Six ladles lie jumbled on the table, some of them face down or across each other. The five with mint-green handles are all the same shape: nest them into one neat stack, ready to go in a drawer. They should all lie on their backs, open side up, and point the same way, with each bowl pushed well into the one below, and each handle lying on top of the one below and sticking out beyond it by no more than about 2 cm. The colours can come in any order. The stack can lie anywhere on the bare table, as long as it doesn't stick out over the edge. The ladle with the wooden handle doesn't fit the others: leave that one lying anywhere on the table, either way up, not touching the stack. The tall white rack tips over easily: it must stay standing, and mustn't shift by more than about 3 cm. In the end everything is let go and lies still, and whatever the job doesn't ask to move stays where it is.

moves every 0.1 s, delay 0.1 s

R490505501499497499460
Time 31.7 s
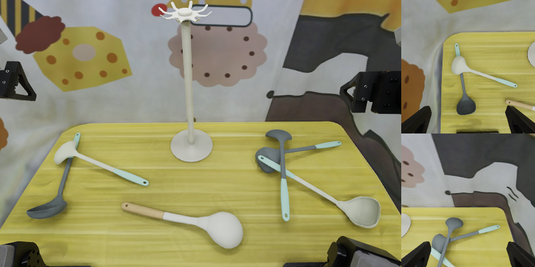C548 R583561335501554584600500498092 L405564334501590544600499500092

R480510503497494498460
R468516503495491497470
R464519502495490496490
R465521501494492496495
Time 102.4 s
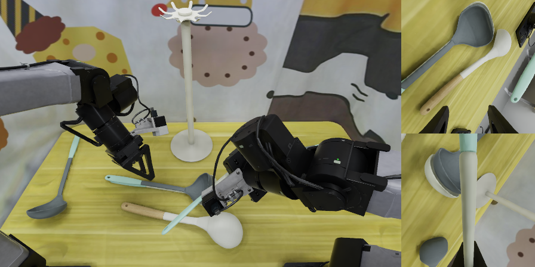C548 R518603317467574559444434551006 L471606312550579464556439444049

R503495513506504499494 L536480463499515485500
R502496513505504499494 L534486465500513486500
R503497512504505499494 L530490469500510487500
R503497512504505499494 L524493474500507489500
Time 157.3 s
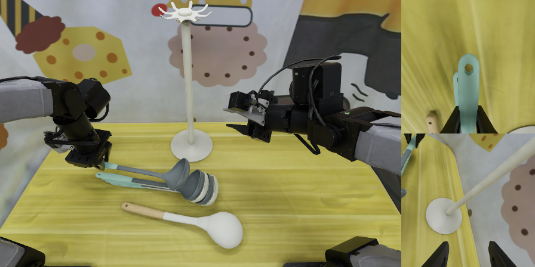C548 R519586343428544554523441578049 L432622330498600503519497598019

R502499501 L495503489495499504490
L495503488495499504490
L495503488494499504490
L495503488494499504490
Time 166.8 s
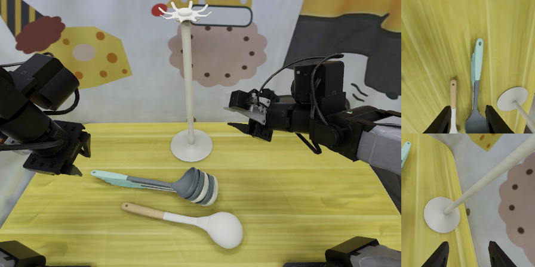C548 R519585343429544556524440577049 L434597314504599517516483597043

hold
hold
hold
hold
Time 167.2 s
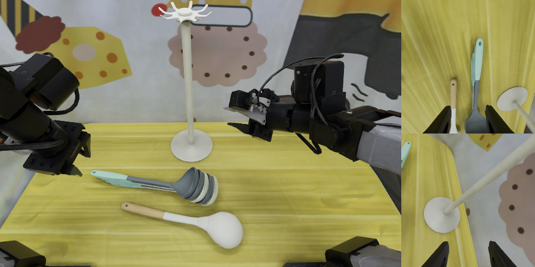C548 R519585343429544556524440577049 L434597314504599517516483597043

done
